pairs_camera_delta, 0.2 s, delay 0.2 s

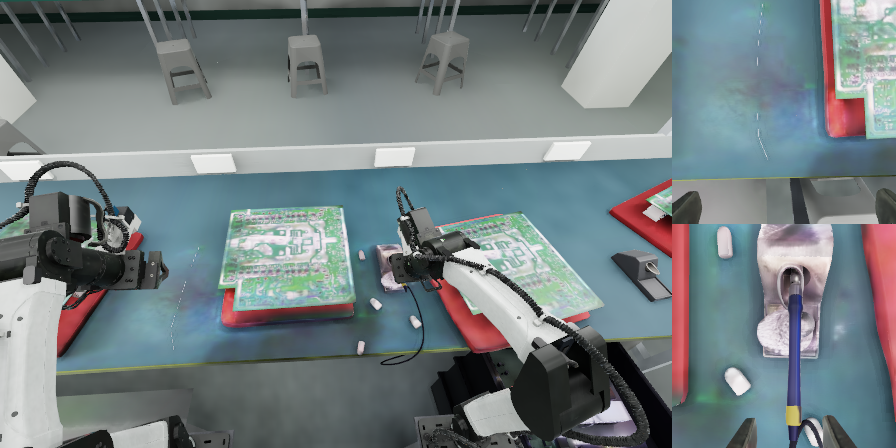R 175 120 784, -7 29 95, 99 -8 9, 35. L -389 98 611, -2 23 97, 100 -3 2, 94. Camera 830, 0 -64 -77

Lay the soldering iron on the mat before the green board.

R: position x=-2 y=-6 z=+15 rotation rx=+3.1 ry=+2.1 rz=+1.8 grip=-1
